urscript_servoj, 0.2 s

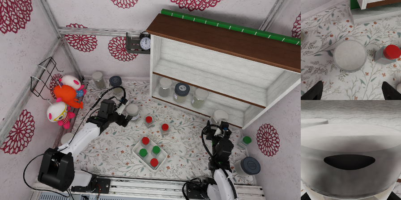R joints -10 50 12 28 -1 1, 313 -357 187, 98 -15 -14, -16 -99 -1, 80. L joints -15 83 54 -15 13 13, 372 158 152, 60 -42 -68, -57 -82 0, 92. Camera -91 -3 982, 57 2 -82, 5 -100 1
servoj([-0.1754, 0.8659, 0.2119, 0.4922, -0.0167, 0.0192]) # right
rq_move(36) # right
servoj([-0.2672, 1.4525, 0.9424, -0.2668, 0.2355, 0.2288]) # left
rq_move(3) # left

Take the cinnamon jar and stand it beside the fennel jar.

servoj([-0.1914, 0.9206, 0.2472, 0.5753, -0.0229, 0.0110]) # right
rq_move(75) # right
servoj([-0.2757, 1.4852, 0.9316, -0.2097, 0.2028, 0.2000]) # left
rq_move(0) # left
